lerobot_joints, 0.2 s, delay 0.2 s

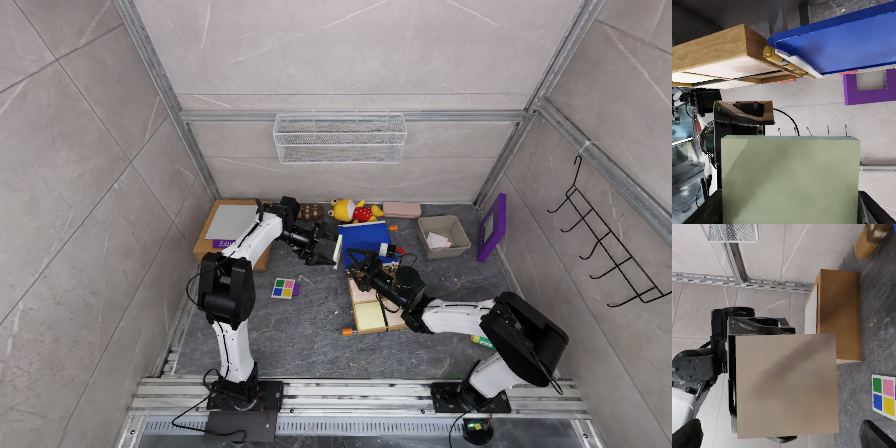R joints 44 91 33 58 -6 85, 312 17 215, 64 76 -1, 6 -6 -100, 92. L joints -14 112 94 -65 67 -92, 345 64 215, -17 -90 -39, 97 -22 10, 76. Camera -122 54 892, 65 1 -76, 1 -100 0
{"right_j1.pos": 43.6, "right_j2.pos": 90.8, "right_j3.pos": 32.6, "right_j4.pos": 58.3, "right_j5.pos": -6.0, "right_j6.pos": 85.2, "right_grip.pos": 99, "left_j1.pos": -13.5, "left_j2.pos": 112.1, "left_j3.pos": 93.8, "left_j4.pos": -64.6, "left_j5.pos": 66.6, "left_j6.pos": -91.5, "left_grip.pos": 81}

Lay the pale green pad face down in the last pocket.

{"right_j1.pos": 43.6, "right_j2.pos": 90.5, "right_j3.pos": 32.8, "right_j4.pos": 59.0, "right_j5.pos": -6.3, "right_j6.pos": 85.4, "right_grip.pos": 100, "left_j1.pos": -13.6, "left_j2.pos": 112.4, "left_j3.pos": 95.4, "left_j4.pos": -66.7, "left_j5.pos": 69.1, "left_j6.pos": -91.1, "left_grip.pos": 37}
